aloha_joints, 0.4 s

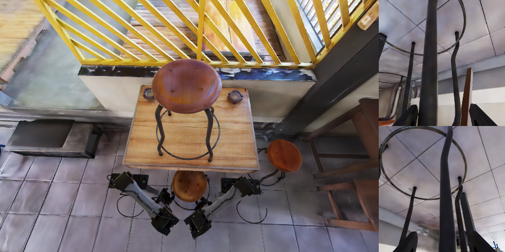R joints 127 190 66 42 19 -111, -90 -102 -383, 19 30 -94, -83 56 1, 62. L joints -128 196 71 30 -37 85, -17 120 -385, 51 -32 -80, 57 82 4, 63. Camera -119 -40 942, 46 3 -89, 4 -100 -1
[-2.237, 3.419, 1.238, 0.529, -0.638, 1.478, 0.68, 2.223, 3.321, 1.157, 0.733, 0.338, -1.932, 0.67]

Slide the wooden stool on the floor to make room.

[-2.210, 3.458, 1.298, 0.572, -0.652, 1.563, 0.00, 2.202, 3.361, 1.202, 0.773, 0.342, -1.977, 0.00]
